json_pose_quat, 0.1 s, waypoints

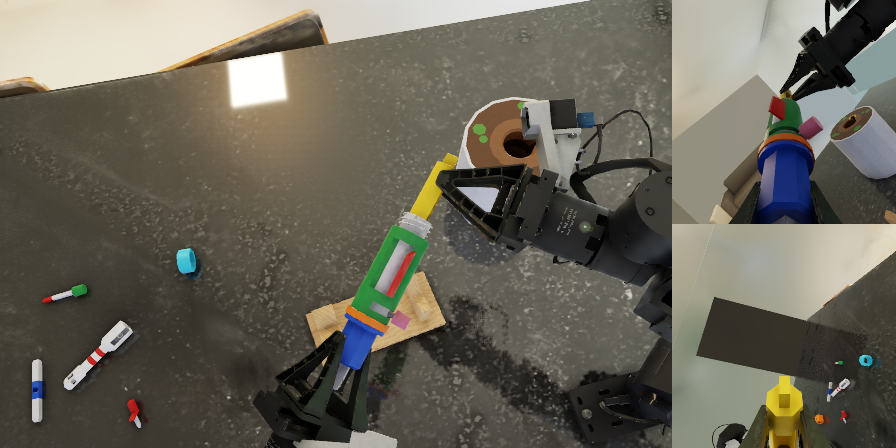R 232 -117 336, 63 78 1, 20 -16 -97, 20. L 111 17 289, 69 -68 25, -37 -63 -69, 30. Camera 5 8 844, 39 -2 -92, -24 -97 -8
{"right": {"position": [0.232, -0.117, 0.336], "rotation": [0.632, -0.690, 0.146, -0.321], "gripper": 0.020}, "left": {"position": [0.111, 0.017, 0.289], "rotation": [0.005, -0.436, 0.431, -0.790], "gripper": 0.030}}

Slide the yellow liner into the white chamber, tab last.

{"right": {"position": [0.215, -0.102, 0.325], "rotation": [0.636, -0.694, 0.140, -0.305], "gripper": 0.000}, "left": {"position": [0.110, 0.016, 0.288], "rotation": [0.003, -0.436, 0.433, -0.789], "gripper": 0.000}}
